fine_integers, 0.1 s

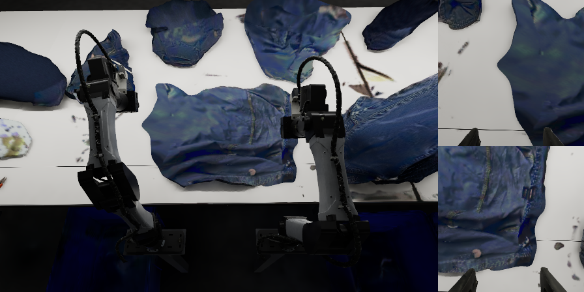R 294 -230 278, 55 3 -84, 4 -100 -1, 55. L 395 312 279, 55 1 -84, 3 -100 1, 55. Camera -184 0 952, 52 0 -85, 0 -100 -1
29407,-22957,27810,-29932,-552,-8937,5495,39509,31194,27923,30079,572,8967,5523

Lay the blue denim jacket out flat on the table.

done
